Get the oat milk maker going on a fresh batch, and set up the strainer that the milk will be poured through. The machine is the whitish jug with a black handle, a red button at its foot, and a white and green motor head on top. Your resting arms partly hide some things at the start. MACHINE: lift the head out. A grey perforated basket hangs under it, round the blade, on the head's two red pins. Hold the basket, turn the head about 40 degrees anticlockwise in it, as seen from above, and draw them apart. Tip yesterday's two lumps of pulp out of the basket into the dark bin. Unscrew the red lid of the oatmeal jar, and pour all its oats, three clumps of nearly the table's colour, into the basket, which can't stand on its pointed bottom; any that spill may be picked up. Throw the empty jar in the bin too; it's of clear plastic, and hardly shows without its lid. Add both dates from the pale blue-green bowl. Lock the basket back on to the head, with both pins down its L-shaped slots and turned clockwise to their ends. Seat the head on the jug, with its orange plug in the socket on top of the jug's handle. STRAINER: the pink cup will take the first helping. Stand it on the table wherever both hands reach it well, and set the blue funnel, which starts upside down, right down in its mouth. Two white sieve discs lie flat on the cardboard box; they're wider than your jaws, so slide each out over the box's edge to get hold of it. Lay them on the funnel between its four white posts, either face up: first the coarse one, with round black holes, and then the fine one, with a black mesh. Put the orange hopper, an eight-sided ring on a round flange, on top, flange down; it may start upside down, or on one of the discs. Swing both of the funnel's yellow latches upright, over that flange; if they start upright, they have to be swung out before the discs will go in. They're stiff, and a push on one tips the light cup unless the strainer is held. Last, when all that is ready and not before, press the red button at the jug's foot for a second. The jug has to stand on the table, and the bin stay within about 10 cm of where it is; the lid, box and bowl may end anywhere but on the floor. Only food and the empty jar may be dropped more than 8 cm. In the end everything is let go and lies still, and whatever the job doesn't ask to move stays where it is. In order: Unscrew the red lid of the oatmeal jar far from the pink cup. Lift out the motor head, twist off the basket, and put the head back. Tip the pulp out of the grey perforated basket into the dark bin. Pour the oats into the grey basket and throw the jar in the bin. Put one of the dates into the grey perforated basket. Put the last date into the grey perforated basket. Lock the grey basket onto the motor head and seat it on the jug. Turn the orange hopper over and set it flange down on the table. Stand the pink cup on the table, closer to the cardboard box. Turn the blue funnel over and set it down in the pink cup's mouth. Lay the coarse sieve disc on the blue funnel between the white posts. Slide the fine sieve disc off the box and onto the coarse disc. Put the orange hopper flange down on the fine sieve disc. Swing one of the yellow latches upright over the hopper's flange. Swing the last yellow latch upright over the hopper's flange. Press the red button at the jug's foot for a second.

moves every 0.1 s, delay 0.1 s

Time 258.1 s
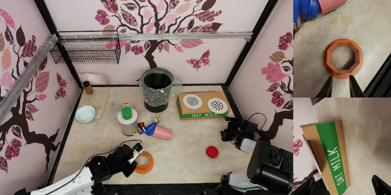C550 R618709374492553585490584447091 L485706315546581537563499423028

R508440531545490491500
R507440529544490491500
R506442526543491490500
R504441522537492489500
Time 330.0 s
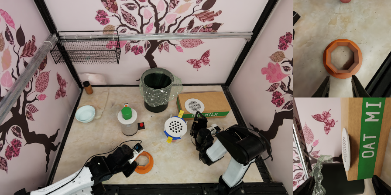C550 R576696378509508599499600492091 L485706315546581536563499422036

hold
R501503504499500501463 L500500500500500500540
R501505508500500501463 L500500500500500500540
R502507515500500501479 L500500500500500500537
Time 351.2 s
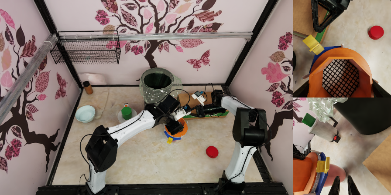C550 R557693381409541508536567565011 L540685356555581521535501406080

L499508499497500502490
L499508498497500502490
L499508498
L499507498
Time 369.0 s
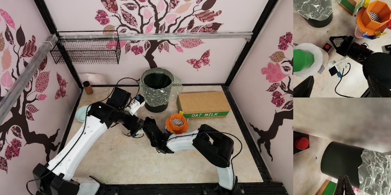C550 R498708376478535591478407531000 L485663349542584534570494429090

R481540483489485492500 L466472499514489494500
R481538481489486492500 L459474497514487494500
R482538481489487493500 L467472500514489494500
R483538481489487493500 L469473498515490495500
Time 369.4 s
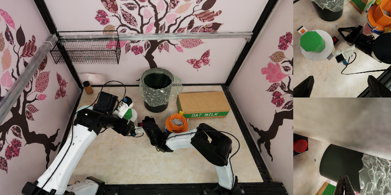C550 R498709377477536591476408530000 L474663346539583541578494438090

R486536483490488493500 L470475498515491496500
R488529484491490494500 L468477498515490497500
R491519487493492496500 L472475499515491497500
R494511491496495498500 L480475501515494498500
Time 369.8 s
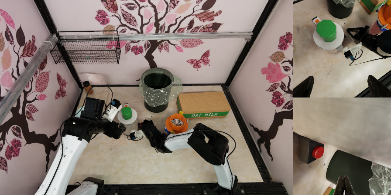C550 R496716374473543586470411534000 L464663342535581546585494447090

R498505496498497499500 L483476502514495498500
R500502499 L486477503514496499500
L487476504514496499500
R502501500 L489476504514496499500
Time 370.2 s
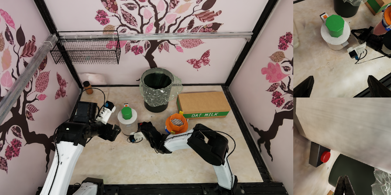C550 R494718372470545584467412536000 L459663340533581549587493452090

R502501501 L489476505514496499500
R502500501 L489476505514496499500
R502500501 L489476505514497500500
R502500500 L490475506514497500500
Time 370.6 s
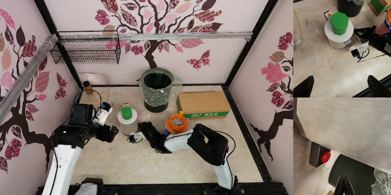C550 R494718372470545584467413536000 L456663339532580551589493455090

R502501500 L493476506514498500500
R502501500 L496476507514499500500
L497476508514499500500
L497475509514499500500
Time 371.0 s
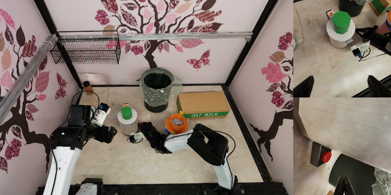C550 R494718372470546584467413536000 L455664338531580551590493456090

L497475509514499501500
L497476509513499501500
R500498501 L498480509511499501500
L498485509507499500500
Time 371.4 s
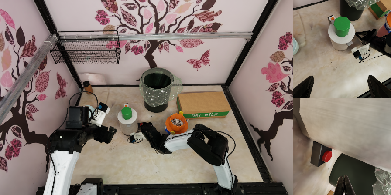C550 R495719372470546584467413536000 L454661338531576557590496456090

L498490507505499500500
L498494504
hold
hold
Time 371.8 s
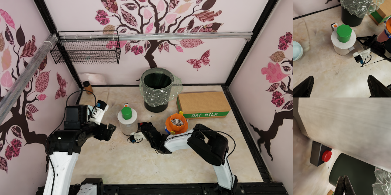C550 R495718372470546584467413536000 L454658340531573561590498456090

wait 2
R498502502499500499500
R497505503498500498500
R494509506497499496500
R492511507495498494500
R490513508495498493500
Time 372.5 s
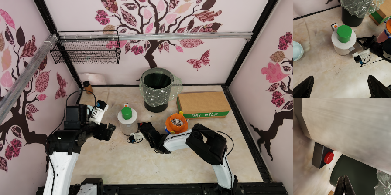C550 R494720373471547583465414537000 L454657340531573561590499456090

R491515508494498492500
R494517506494498493500
R497518504495497494500
R499518501496498496500
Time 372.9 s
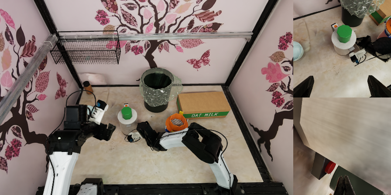C550 R492724375474551582460417539000 L454657340531573561590499456090

R498516501497498498500
R497511501497498499500
R496507501
R496507502
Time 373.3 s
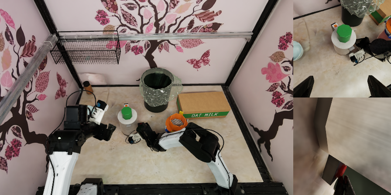C550 R493728375475553581458419540000 L454658340531573561590498456090

R497511501
R497513501
R498514500498498499500
R498513500497498499500
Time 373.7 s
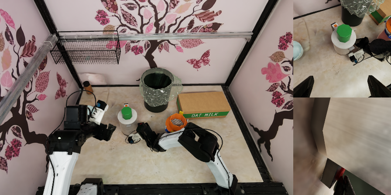C550 R492729375474552581459418540000 L454658340531573561590498456090

R499512499497498498500
R500511499497498498500
R500511499496498498500
R500512498496498497500
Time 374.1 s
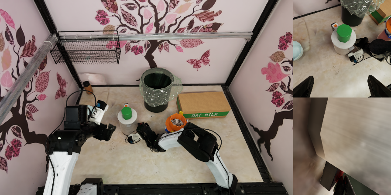C550 R491729376474551582460417539000 L454658340531573561590498456090

R501512498496498497500
R502512498496498497500
R502510498497499497500
R502509498497499497500
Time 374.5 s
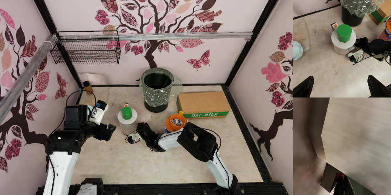C550 R491729376473551581460417539000 L454658340531573561590498456090

R502509498497499497500
R503509497497499497500
R503509497498499498500
R503509497498499498500
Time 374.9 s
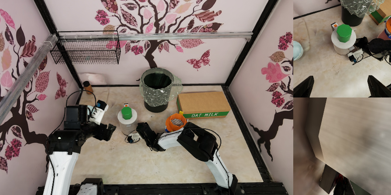C550 R491729376473552581460417540000 L454658340531573561590498456090

R503509497498499498500
R503510497498499498500
R503512497498499498500
R503512497498499498500
R503512496498499497500
R503512496498499497500
R503512496498499497500
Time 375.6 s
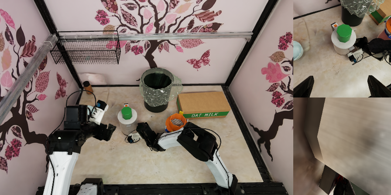C550 R491729376473552581460417539000 L454658340531573561590498456090

R504506495498499497500
R504501493498499497500
R505491490498499497500
R506481488498499497500
R507469485498499498500
R508461483
R509452480
R506442477503501503500
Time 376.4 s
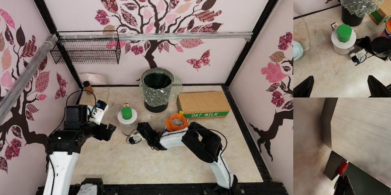C550 R494727372475558577454423543000 L454658340531573561590498456090

R505430473505502507500
R506425471506503508500
R511427469506504508500
R514431468506505507500
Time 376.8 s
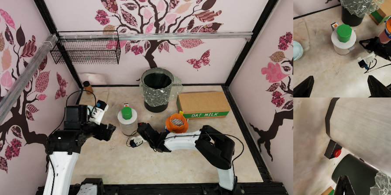C550 R496715363474560575451424543000 L454658340531573561590498456090

R515442472506506507500
R515449477506506507500
R512461487506506507500
R510469495506506507500
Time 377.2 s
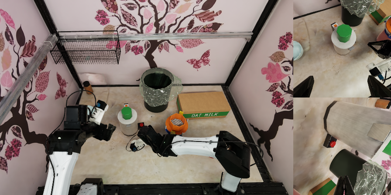C550 R498704354473560575451424543000 L454658340531573561590498456090

R506472501506506507500
R504472502506506508500
R502470502507505509500
R500469503507505510500
